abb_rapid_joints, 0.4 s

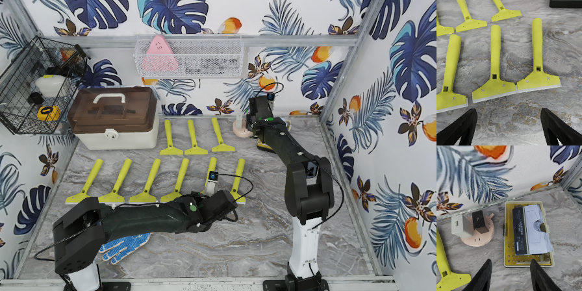R joints 12 117 99 -26 24 21, 555 -253 165, 71 -26 -65, -33 -94 1, 46. L joints -66 104 70 -26 -36 -43, 268 -46 98, 70 -13 -70, -21 -98 -3, 77. Camera -128 -61 883, 62 -1 -78, -1 -100 0
T_ROB_R: MoveAbsJ [12.4,116.7,98.5,-26.5,24.3,21.2], vmax, fine, tool0;
T_ROB_R: g_MoveTo 46.2;
T_ROB_L: MoveAbsJ [-65.7,104.3,70.3,-25.6,-36.1,-42.9], vmax, fine, tool0;
T_ROB_L: g_MoveTo 77.1;

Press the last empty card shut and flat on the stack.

T_ROB_R: MoveAbsJ [12.6,113.1,98.4,-28.4,24.9,21.6], vmax, fine, tool0;
T_ROB_R: g_MoveTo 46.3;
T_ROB_L: MoveAbsJ [-65.7,103.2,70.5,-25.4,-36.9,-43.1], vmax, fine, tool0;
T_ROB_L: g_MoveTo 78.1;
